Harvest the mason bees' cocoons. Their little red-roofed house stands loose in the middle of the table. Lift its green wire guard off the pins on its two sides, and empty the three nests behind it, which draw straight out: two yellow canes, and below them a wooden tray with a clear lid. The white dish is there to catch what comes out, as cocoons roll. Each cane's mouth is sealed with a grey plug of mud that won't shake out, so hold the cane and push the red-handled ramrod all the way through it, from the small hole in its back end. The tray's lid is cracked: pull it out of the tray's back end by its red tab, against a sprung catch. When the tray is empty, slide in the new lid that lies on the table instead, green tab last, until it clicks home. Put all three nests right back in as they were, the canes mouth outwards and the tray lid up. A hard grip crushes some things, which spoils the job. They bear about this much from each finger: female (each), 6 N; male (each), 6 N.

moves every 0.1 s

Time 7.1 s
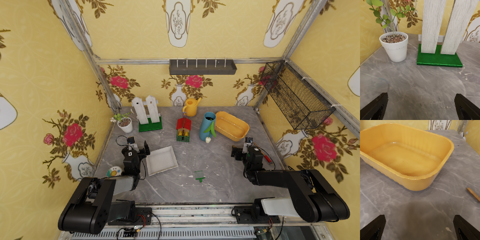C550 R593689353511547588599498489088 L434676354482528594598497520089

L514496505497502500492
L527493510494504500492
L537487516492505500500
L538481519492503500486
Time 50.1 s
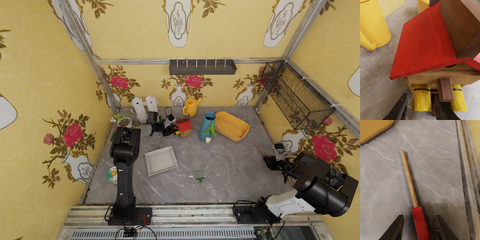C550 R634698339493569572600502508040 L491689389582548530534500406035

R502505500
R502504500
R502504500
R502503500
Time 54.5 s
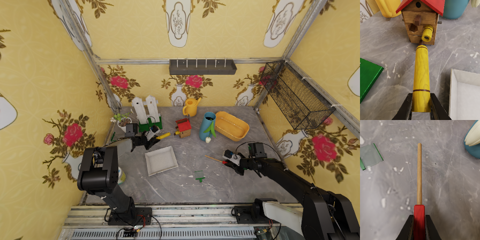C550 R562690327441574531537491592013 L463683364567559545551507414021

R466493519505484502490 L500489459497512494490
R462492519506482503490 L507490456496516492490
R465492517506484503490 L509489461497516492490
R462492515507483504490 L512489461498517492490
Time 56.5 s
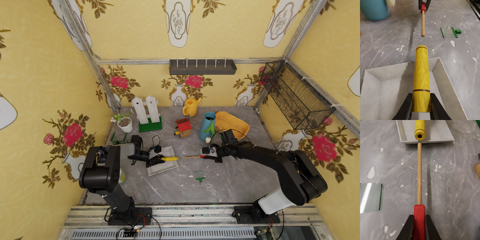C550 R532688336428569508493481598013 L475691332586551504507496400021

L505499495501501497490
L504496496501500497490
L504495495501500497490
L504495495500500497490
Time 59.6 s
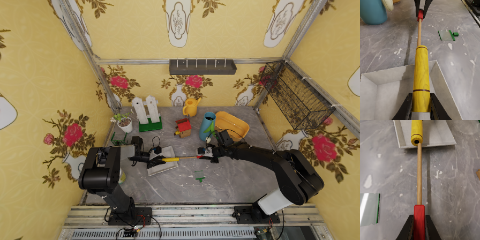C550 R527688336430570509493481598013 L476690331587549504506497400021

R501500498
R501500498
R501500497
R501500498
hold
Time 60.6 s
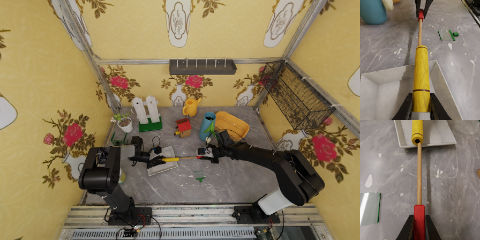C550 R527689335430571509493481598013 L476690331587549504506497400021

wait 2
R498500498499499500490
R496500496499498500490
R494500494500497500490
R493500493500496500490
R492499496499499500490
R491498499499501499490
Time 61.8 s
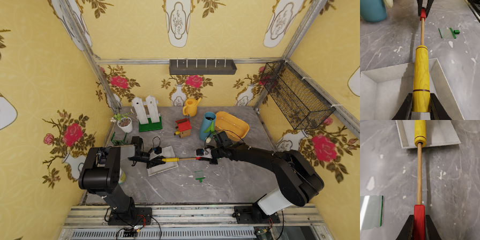C550 R526689334431572508493482598013 L476691331586551504507497400021

R493496501 L502497500
R494496501 L502497500
R495496500 L502498500
L500499500
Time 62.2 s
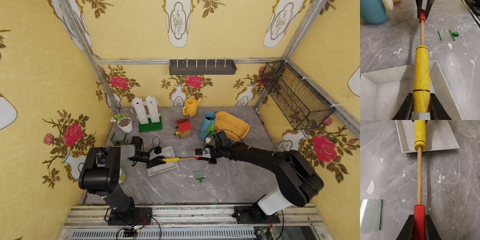C550 R524688334431571508492481598013 L476690331587549504506497400021

hold
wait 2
R497499500499499501490 L502500500500501500490
R494498499500498502490 L504499500
R490496499500498503490 L506498499500501498490
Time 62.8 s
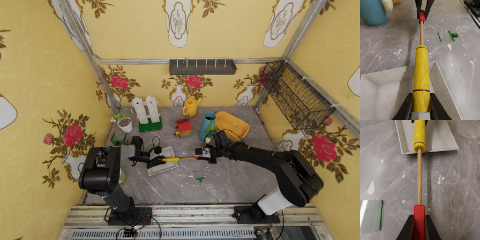C550 R524687334430571508492481598013 L477690331588548504506497400021

R487495498500497504490 L508497499
R486493498501497505490 L508496500500501498490
R485493498501496506490 L507497500501501498490
R482491498502495507490 L509496499501502497490
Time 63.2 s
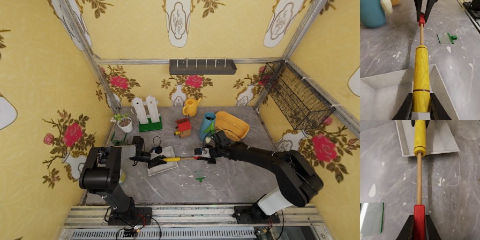C550 R523687334430571507492482598013 L478689331588547503505496400021

R479490497503494507490 L511495499502502497490
R478490498503494507490 L511496499501502497490
R480492499502495506490 L509497500
R483496500501497505490 L507500501
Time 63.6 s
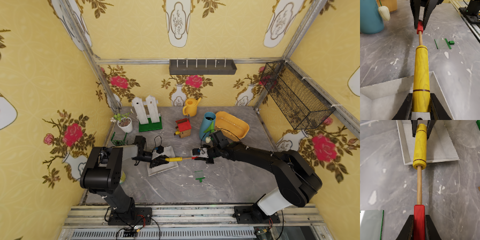C550 R519685333428569506490481598013 L481688330590544501503496400021

R484497500501497504490 L507501501
R483499500501498503490 L509502501502499502490
R483500501502499502490 L509503502502499503490
R483501502502499501490 L510503503503499504490
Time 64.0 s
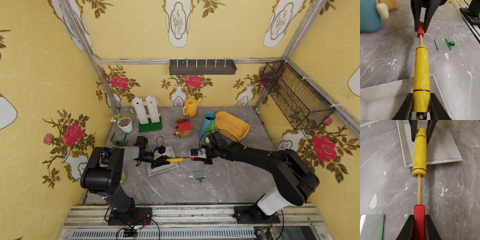C550 R517687332429570505490483598013 L483689330590544501504494400021

R485502504502500501490 L510502505503499504490
R487501505 L506502505503498504490
R489502505502501501490 L505502505503498504490
R489504505502501500490 L505503504503498504490
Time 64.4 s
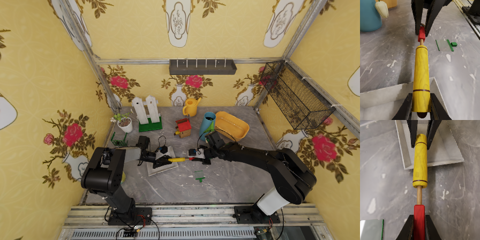C550 R515687332430571505491484598013 L485689330589546501505493400021

R488504505502501499490 L506502504503498504490
R488503505 L507502504503498504490
R493503506502502499490 L503502505503498504490
R497503506502502499490 L499502506503498504490
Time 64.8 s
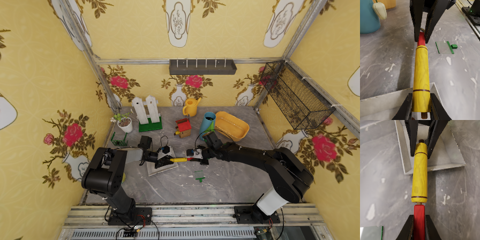C550 R513687332430571505490484598013 L488689330589546501504493400021

R498504506502502499490 L497503505503498504490
R499504506502502499490 L497503505503498504490
R499504506 L497503505503498504490
R499504506 L497503505503498504490
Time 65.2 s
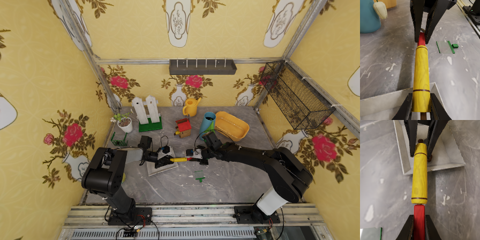C550 R512688332430571506491484598013 L488689330589546501505494400021

R500503505 L498502504503498503490
R500501503 L498501502502498502490
hold
hold
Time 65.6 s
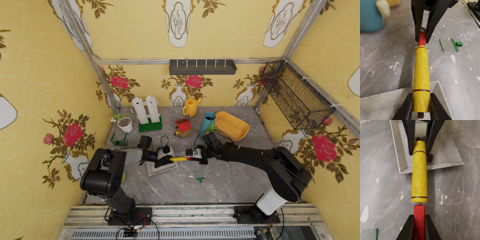C550 R512688334431572508492482598013 L487690331587549504507496400021

hold
hold
hold
hold
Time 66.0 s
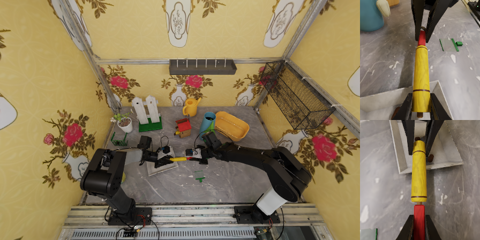C550 R512688334431572508492482598013 L487690331587549504507496400021

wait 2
R515500501 L491501500
R529500503 L482501500
R541500502 L476501498
R548498500 L474500497
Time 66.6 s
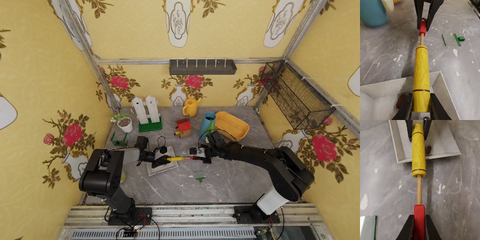C550 R519689335431572508494483598013 L482691332586550507509498400021

R548496498 L477498495499503499490
R547497496501497500490 L478498493498504498490
R532498493501497501490 L486499491497504497490
R518499491500496501490 L494500491496503496490
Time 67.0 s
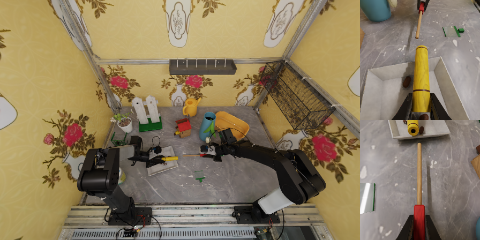C550 R533689338432572511497482598013 L475691332585552507509500400021

R505498487500495501490 L493488502496499495490
R500497487499495502490 L488477514496494494490
R500497489499496502490 L483471521496491493490
R500496489499497502490 L482472528498488494490
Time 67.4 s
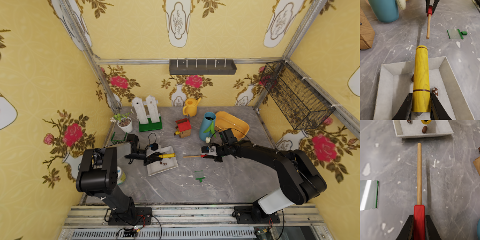C550 R533689337431572509494482598013 L470687336585551512514499401021

R501497491 L482475532498485496490
R501498494 L484478532499485497490
R500500497 L485480540502483500490
L486483547504482503490
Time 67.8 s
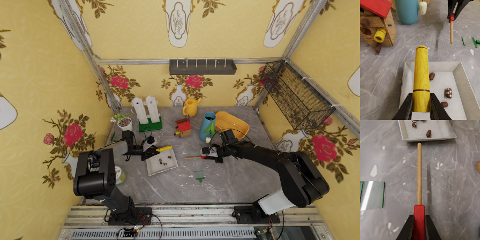C550 R533688335430571508493482598013 L466683344583550523529496404021

L488487543504484504490
L489490548505484506490
L491493552507484507490
L492494554507485508490
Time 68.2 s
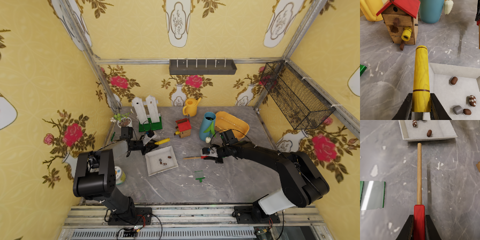C550 R533688335430571508492482598013 L463682354577553535542500409021

L497500556507489506490
L500507556505493505490
L502512552503496504490
L502509540503498503490
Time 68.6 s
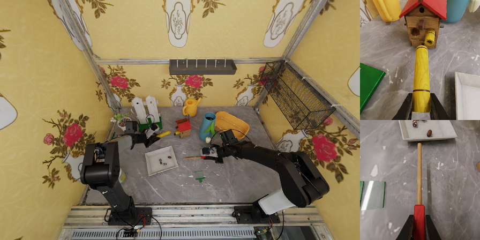C550 R533688335430571508492482598013 L464684369571556543548506413021

L504507532502502500490
L506507527501505498490
L509509524500507496490
L511510517499509495490
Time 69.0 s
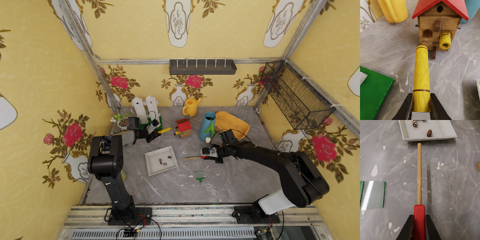C550 R533688335430571508492482598013 L465686378572555542547507412021

L512508510498509495490
L509505506499508496490
L509503505499508496490
L510504504499508495490
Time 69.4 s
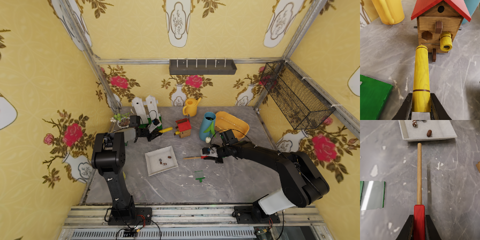C550 R533688335430571508493482598013 L466687380575554538542504409021

L511506505498508494490
L512508504498509494490
L511507504498508494490
L509505502498507495490
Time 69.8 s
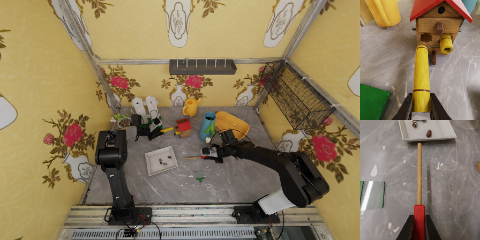C550 R533688335430571508493482598013 L468688381579552533538502408021

L507503500499505496490
L506502500499504497490
L505502501500503497490
L505502501500503497490
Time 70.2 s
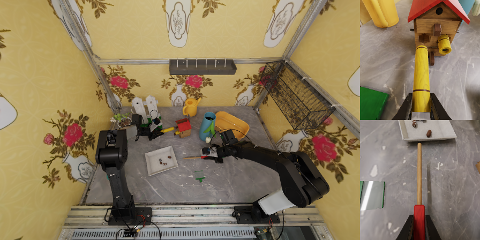C550 R533688335430571508493482598013 L469689381580551531536500407021

L504502501500503498490
L504502502500503498490
L502502501
hold
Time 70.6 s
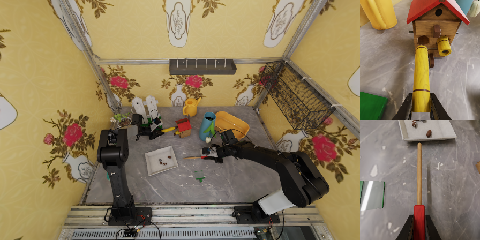C550 R533688335430571508493482598013 L470689382582550529534500406021

hold
hold
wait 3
L503500502
L506500504
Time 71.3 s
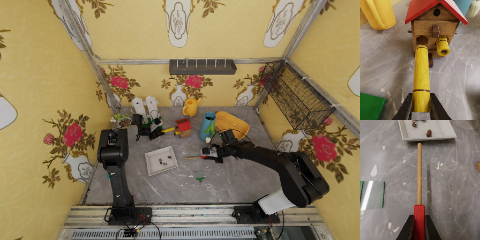C550 R533688335430571508493482598013 L470689381582549529533500406021

L507500504
L508500505
L507500506500500501490
L506499507
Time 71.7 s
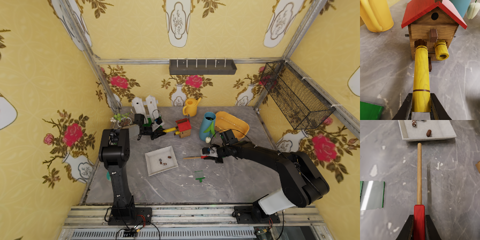C550 R533688335430571508493482598013 L473689382583549527532500405021

L505500507
L504501504
L502503503
L500503503
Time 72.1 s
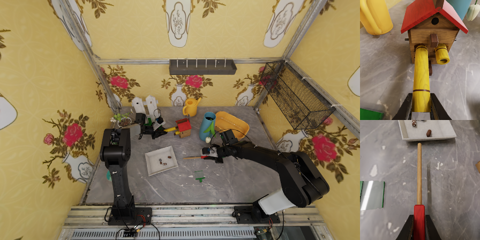C550 R533688335430571508493482598013 L474688383583549527531499405021

L499502504
L499502504
L499502504
L498502504
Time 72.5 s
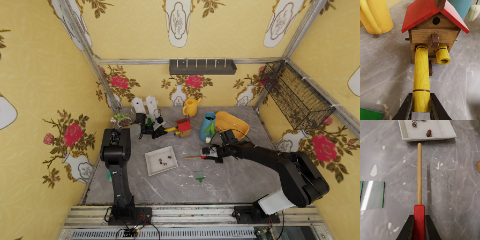C550 R533688335430571508493482598013 L474689383583549527531499405021

L499502503
L499501502
hold
hold
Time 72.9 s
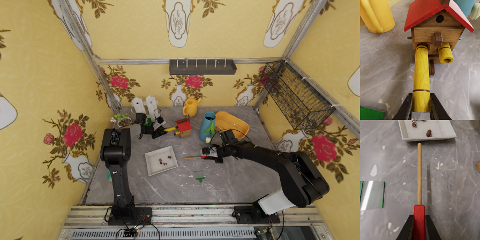C550 R533688335430571508493482598013 L474689384582550528533500405021

hold
hold
hold
L500499499
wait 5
L503499499500501500490
L506499498
L507499497500502500490
L507499499
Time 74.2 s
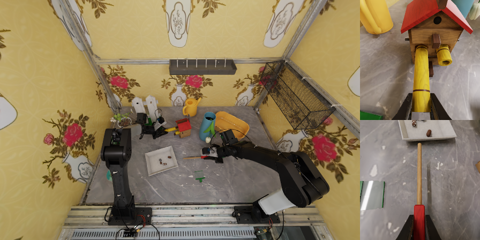C550 R533688335430571508493482598013 L475689383582550527532500405021

L505498501501500499490
L506498502
L508498503
L506499502
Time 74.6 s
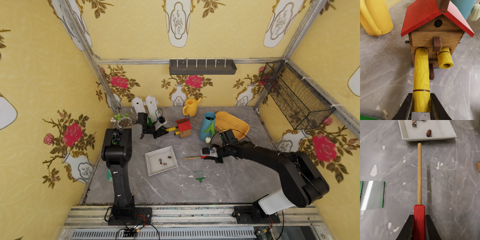C550 R533688335430571508493482598013 L477689384582550528532500405021

L504499501
L502499501
hold
L502499501
hold
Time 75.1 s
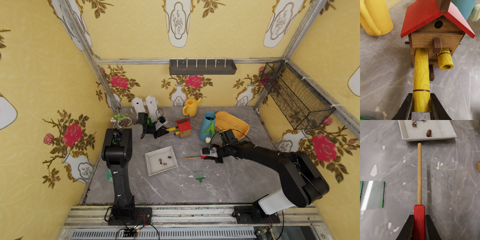C550 R533688335430571508493482598013 L477689384582550528532500405021

hold
hold
L508499503
L514499505
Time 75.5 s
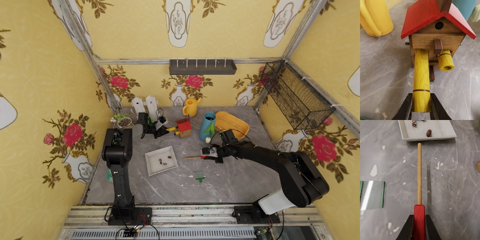C550 R533688335430571508493482598013 L478689384582550528532500405021

L519499506
L521498508
L521498508
L519498508
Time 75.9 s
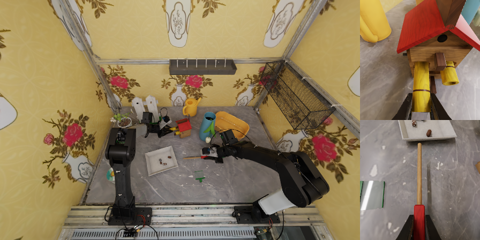C550 R533688335430571508493482598013 L484689386582549528532500405021

L515498506
L512498505
L510499505
L510499505
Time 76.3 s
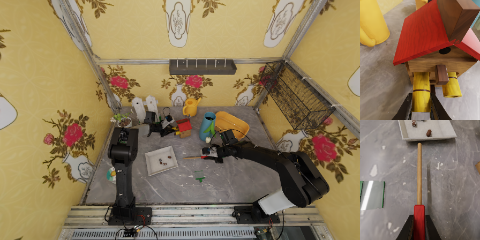C550 R533688335430571508493482598013 L488689387582549528532500405021

L510498506
L507498505
L506498504
L505499504
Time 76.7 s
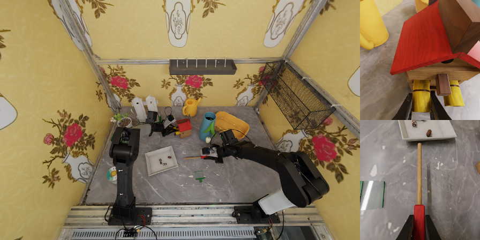C550 R533688335430571508493482598013 L490689388583549527532500405021

L504499504
L503499504
L502499503
L501499503
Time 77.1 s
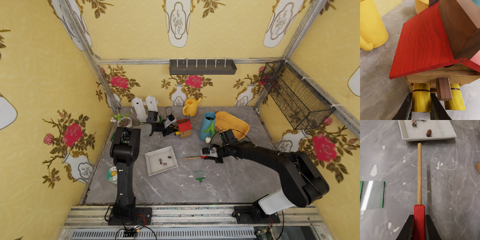C550 R533688335430571508493482598013 L491689388583549527532500405021

L500499503
L500499503
L500499502
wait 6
L499499501500499500515
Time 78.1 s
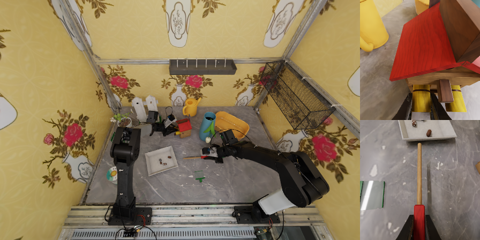C550 R533688335430571508493482598013 L491689389583549527531500405022

L499499501500499500515
L499499501500499500514
hold
hold
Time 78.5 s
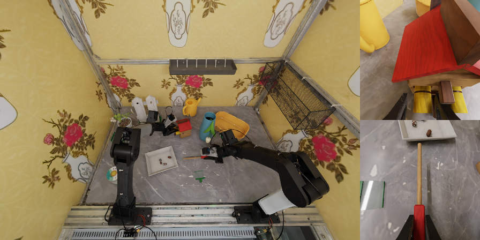C550 R533688335430571508493482598013 L491688389583549528532500405035

hold
L491497495
L483492491
L472489483500500500500
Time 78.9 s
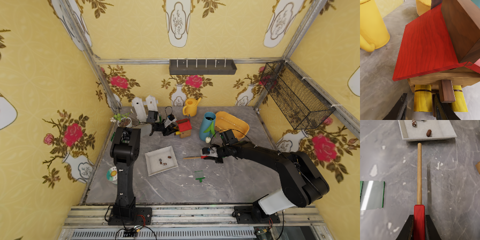C550 R533688335430571508493482598013 L490689389582549528532500405035

L462486475500500499500
L469483478
L487490475502502498500
L504500471501504498500
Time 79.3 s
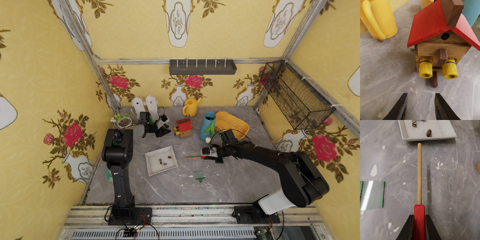C550 R533688335430571508493482598013 L480687384581550531536500407035

L512508466500505498500
L512505472501504498500
L509497481503503498500
L509489491505502498500
